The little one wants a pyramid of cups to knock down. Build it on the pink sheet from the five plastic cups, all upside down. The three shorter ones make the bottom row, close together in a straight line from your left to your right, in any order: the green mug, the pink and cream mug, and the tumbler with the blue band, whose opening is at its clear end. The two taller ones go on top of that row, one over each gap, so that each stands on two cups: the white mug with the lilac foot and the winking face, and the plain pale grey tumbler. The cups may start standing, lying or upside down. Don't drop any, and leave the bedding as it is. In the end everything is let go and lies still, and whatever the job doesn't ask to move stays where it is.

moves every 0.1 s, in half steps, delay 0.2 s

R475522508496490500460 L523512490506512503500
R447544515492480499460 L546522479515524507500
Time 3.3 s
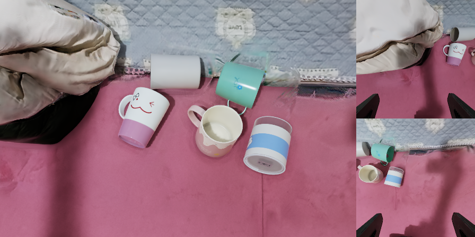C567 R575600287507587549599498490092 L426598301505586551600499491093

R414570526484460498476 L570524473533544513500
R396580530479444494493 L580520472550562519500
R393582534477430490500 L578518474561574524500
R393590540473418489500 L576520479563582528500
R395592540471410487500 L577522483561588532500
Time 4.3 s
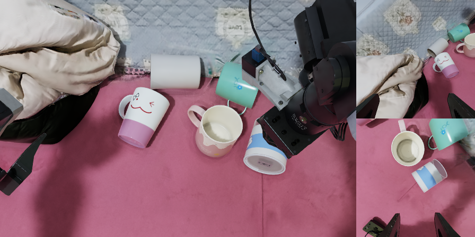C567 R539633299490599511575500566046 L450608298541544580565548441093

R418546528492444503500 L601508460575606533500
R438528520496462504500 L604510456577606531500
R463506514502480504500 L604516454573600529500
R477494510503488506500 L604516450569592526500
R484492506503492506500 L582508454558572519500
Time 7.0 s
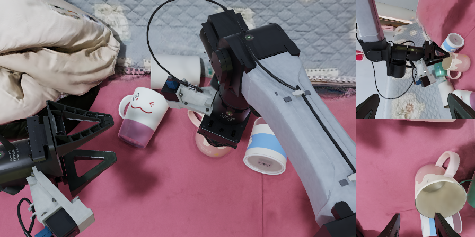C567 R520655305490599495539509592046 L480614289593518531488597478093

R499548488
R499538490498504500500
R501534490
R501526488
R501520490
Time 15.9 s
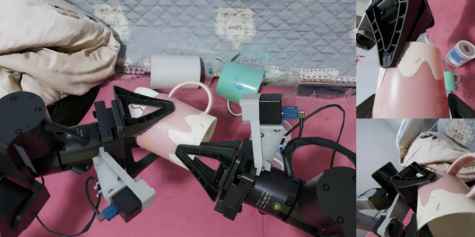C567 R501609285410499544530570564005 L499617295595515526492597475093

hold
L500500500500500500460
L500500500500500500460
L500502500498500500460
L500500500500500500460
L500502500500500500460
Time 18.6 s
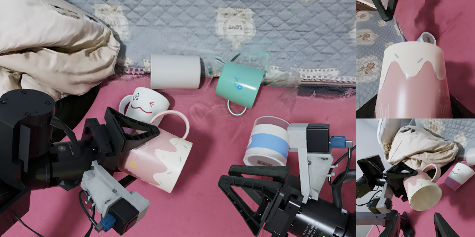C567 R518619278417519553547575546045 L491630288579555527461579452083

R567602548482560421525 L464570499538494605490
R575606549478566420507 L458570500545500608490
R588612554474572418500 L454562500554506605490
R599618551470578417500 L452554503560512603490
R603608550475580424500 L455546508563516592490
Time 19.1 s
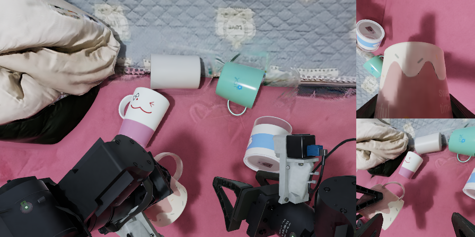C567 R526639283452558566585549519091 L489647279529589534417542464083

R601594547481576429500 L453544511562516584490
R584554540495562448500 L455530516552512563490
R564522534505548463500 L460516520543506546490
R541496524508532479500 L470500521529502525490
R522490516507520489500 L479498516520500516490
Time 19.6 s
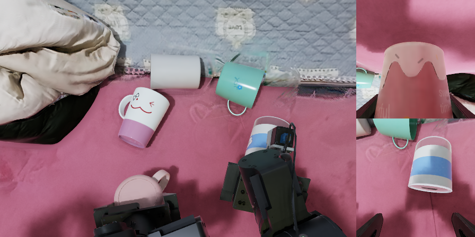C567 R540663290509581558597505478091 L484658277491579561401502484083

R511492509506512495500 L481500510511500513490
R507496505504510496500 L482504506507500511490
R504496504504508498500 L484506502505500510490
R502496504502506498500 L484506502503500510490
R502498504 L488506501503500508490
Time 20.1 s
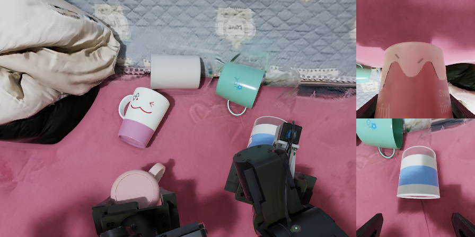C567 R543662292519578559595500470091 L483657279487573567401498484083

L492504501503500506490
L494502499
hold
hold
hold
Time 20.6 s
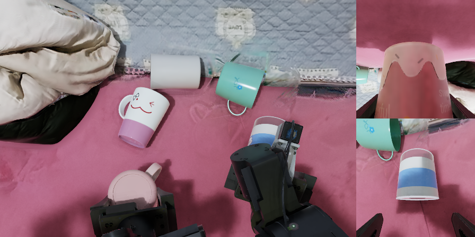C567 R544662292521577560594500467091 L482658279485571569401495484083

hold
L490512505
L483524510500498504490
L485534509
L493538511
L497532510
L499522510502500500490
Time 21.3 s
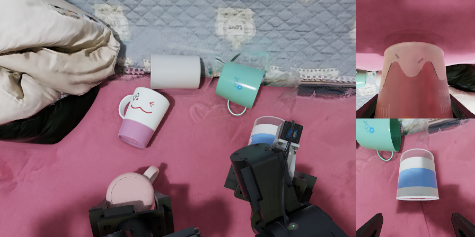C567 R544662292521577560594500467091 L480662279485571569401494484083

L499510510
L497502508
L497502506
L497502506
L497502506
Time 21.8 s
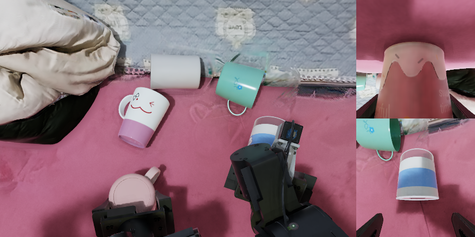C567 R544662292521578560594500467091 L481666279485570570401495484083

L497502506
L496502504
L496502502
hold
hold
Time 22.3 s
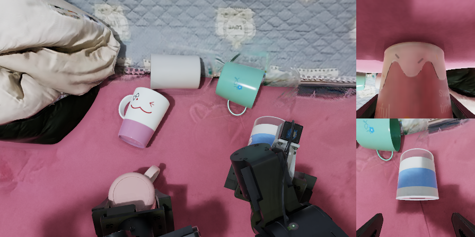C567 R544662292521578560594500467091 L480666280485569570401495484083

hold
L498502498498500500514
L498502498498500500510
L500502498498500500509
L504500498
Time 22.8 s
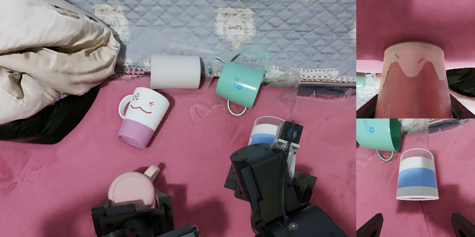C567 R544662292521578560594500467091 L480666280484569570401494484088

L506498497
L506498497
R506508503500502500500 L506498497
R513518509498504500500 L506498499
R516528517 L506498499
R518536518 L504498500
R517532514 L504498500
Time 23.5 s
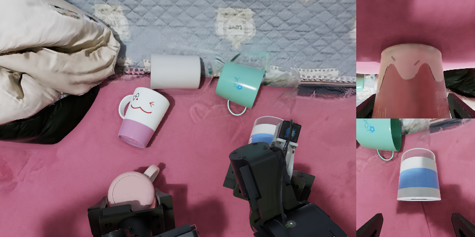C567 R543663293520578560594500467091 L479666280484570570402494484092

R517530506498500498500 L504496500
R514522499 L504496502
R515520491 L504496502
R517522486494502497500 L504496502
R517522486494502497500 L504496502
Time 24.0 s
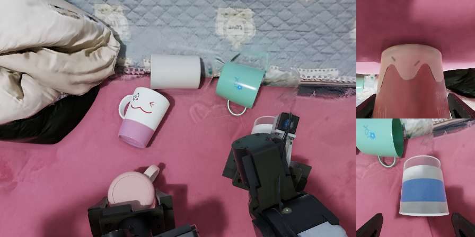C567 R543665298519576562595503467091 L480666280484570570401494484092

R517522486494502497500 L504498502
R517520486496502496500
R513516489
R507510493
R504502498
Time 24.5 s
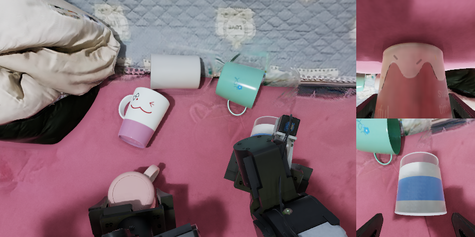C567 R545667297520577560594501467091 L480666280485570570401494484092

hold
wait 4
R507508507498502500500
R509518513
R509526515
R505528514
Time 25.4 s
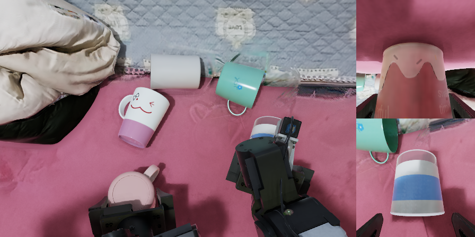C567 R546668297521577560594500466091 L480666280485570570401494484092

R503530514
R503532514494496501500
R501530514496496500500
R499528514
R499522512
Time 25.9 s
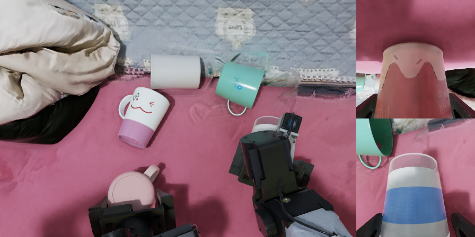C567 R548673301522577559594500465091 L480666280485570570401494484092

R499520508
R497512506
R494506505
R494502503
R494500505
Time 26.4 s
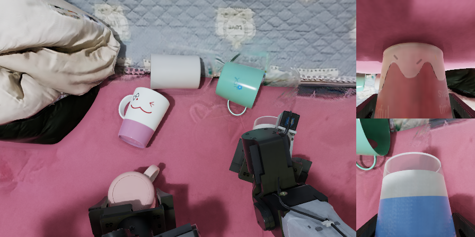C567 R549677303522578559594499466091 L480666280485570570401494484092

R494500505
R494500505
R496498504
R496496504
R498496504
R498496504
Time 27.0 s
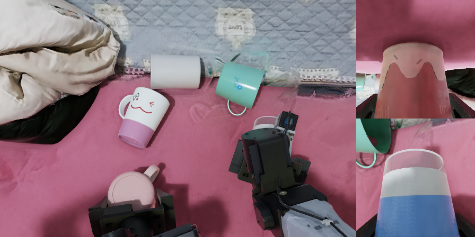C567 R548677303521579558594499466091 L480666280485570570401494484092

R498496504
R498496504
R498496504
R498496504
R498496504
R500496502
R500498502
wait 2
R500500500500500500460
R500500500500500500460
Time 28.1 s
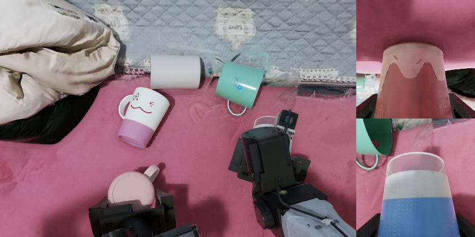C567 R548677304521578559594500467091 L480666280485570570401494484092

R500500500500500500460
R500500500500500500460
R500500500500500500460
R492470501502500502490 L505492491
R486442501502500504490 L509486485500502498500
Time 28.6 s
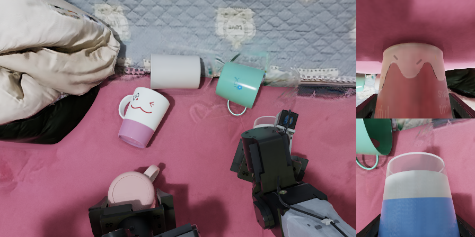C567 R548677304521578559594500467084 L480666280485570570401494484092

R469422493492506517490 L512478479
R453410490483514532490 L512474475
R426418483471526549490 L515468472501500494500
R407432471460532560490 L518466474503500492500
R396454460446540569490 L518450462503500490500
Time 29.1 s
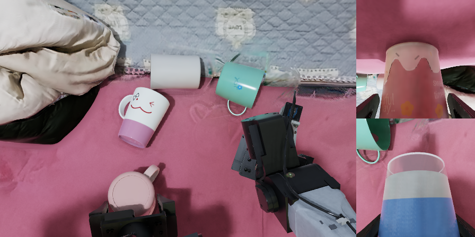C567 R546668299519588544593498463084 L481663277483570569402491485092

R391476450435544575490 L515438450503498490500
R384486441427548577490 L492428457503496486500
R379482435425548578490 L469428469504492480500
R375480434423548578490 L422422485502492482500
R371478430421548576490 L393420496502494484500
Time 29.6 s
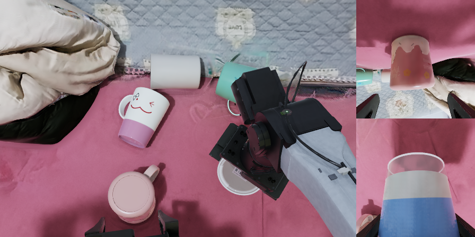C567 R529660289489599502579510440084 L480653269483570569402489486092

R373480436425544572490 L381428499501496490500
R378478443430542567490 L382446501
R406478461449532551490 L412470500499500508500
R433484468461522536490 L436484500499504512500
R457490472472514523490 L464498499499504512500
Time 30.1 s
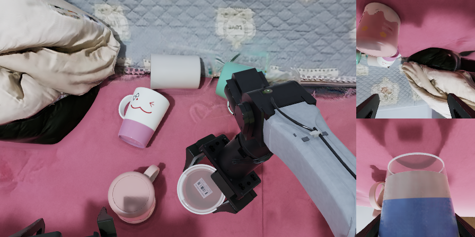C567 R510659280447579470556506418084 L460636267487570570402500482092

R473496472479508514490 L480504502499502510500
R483500473483504508490 L486508501499502508500
R486502475486502505490 L486506501501500506500
R488504477488502505490 L488506501
R488504477488500505490 L488508501
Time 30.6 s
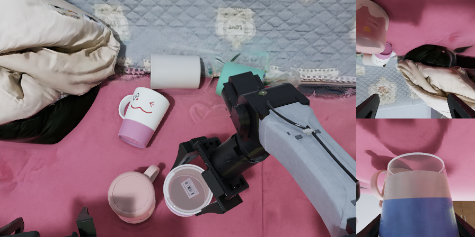C567 R504657279437570468549505413084 L456634267486570570401497484092

R490502481490500503490 L488508501
R493500491494500503490 L490504501
R497502494 L494502501
hold
hold
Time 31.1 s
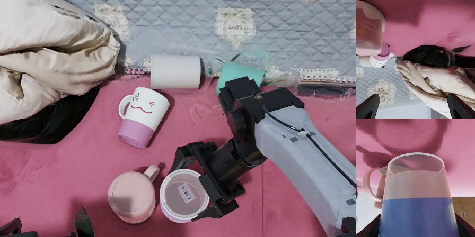C567 R503657277435567465549502413084 L454635267485570569402495484092

hold
hold
R497512494498500498490
R495522490494500497490
R495532492494500497490
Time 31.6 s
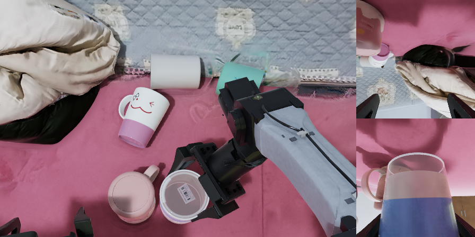C567 R503658276435567464549501413084 L454635267484570570402494484092

R498538498
R500530502
R500522504
R498512504
R500506504
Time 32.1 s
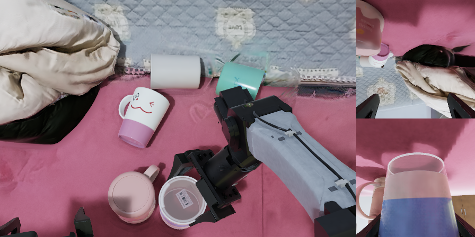C567 R502664275436566462549498413084 L454635267484570570402494484092

R500504502
R500504502
R500504502
R500504502
R502504502
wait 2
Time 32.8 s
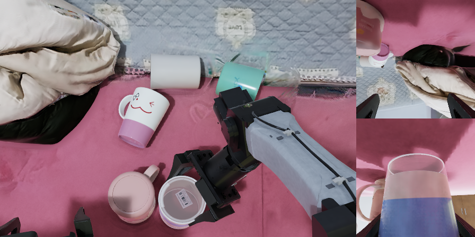C567 R502665275435566462549498413084 L454635267484570570402494483092

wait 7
R502502500502500500514
R502502500502500500509
R502502500502500498508
R500496498
R498494500
R498492500
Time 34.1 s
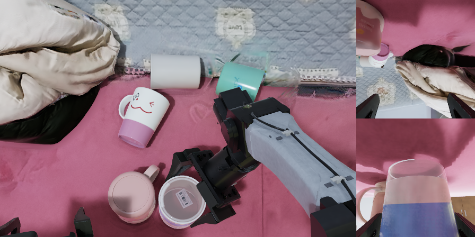C567 R502666276436567463549498413092 L454635267484570570402494483092

R505486506 L516488519493492491500
R511480513502502502500 L530474537486484481500
R518472520 L558460557470476459500
R521466530508500503500 L579456567456476444500
R528464538511500505500 L590464560447484429500
